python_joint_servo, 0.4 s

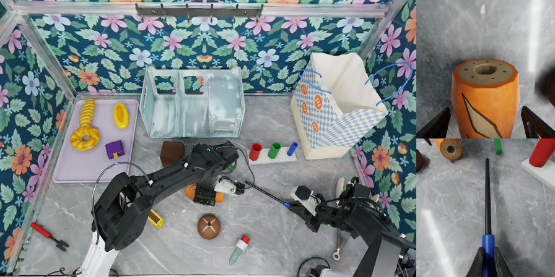R joints -29 81 30 -33 -51 -83, 234 -288 47, 41 64 -65, 84 -54 0, 15. L joints -48 126 101 -63 1 51, 290 -11 37, 1 -1 -100, -99 17 -1, 81. Camera -5 -2 853, 53 -1 -85, 0 -100 1
right.servo_j([-0.502, 1.415, 0.530, -0.582, -0.886, -1.441])
right.gripper.move(0.015)
left.servo_j([-0.833, 2.192, 1.768, -1.094, 0.025, 0.894])
left.gripper.move(0.081)

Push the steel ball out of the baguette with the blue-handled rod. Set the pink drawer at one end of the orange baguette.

right.gripper.move(0.003)
left.servo_j([-0.835, 2.201, 1.767, -1.089, 0.021, 0.896])
left.gripper.move(0.082)
